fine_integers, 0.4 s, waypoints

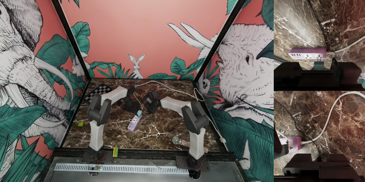R 349 -47 17, 26 36 -90, 82 -57 1, 12. L 298 57 86, -16 -34 -93, 91 -42 0, 38. Camera -134 48 852, 65 4 -76, 7 -100 1
34944,-4703,1690,-25506,-13309,-5950,1220,29792,5680,8613,24446,15582,-4821,3801

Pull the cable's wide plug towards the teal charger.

34364,-5275,2016,-25620,-13346,-5538,3571,29805,5699,8613,24445,15576,-4815,0
